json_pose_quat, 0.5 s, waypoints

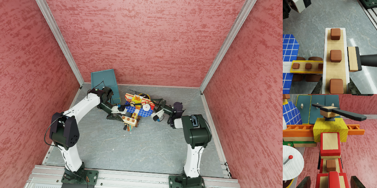R 446 -99 165, 44 90 2, -2 -1 100, 58. L 306 85 175, -23 -74 -63, -96 29 1, 31. Camera -78 -48 896, 63 3 -77, 6 -100 1
{"right": {"position": [0.446, -0.099, 0.165], "rotation": [0.165, 0.153, 0.683, 0.695], "gripper": 0.058}, "left": {"position": [0.306, 0.085, 0.175], "rotation": [0.346, 0.542, -0.724, 0.252], "gripper": 0.031}}

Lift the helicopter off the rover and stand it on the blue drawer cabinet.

{"right": {"position": [0.446, -0.099, 0.166], "rotation": [0.164, 0.151, 0.682, 0.696], "gripper": 0.000}, "left": {"position": [0.305, 0.085, 0.175], "rotation": [0.344, 0.545, -0.722, 0.250], "gripper": 0.000}}
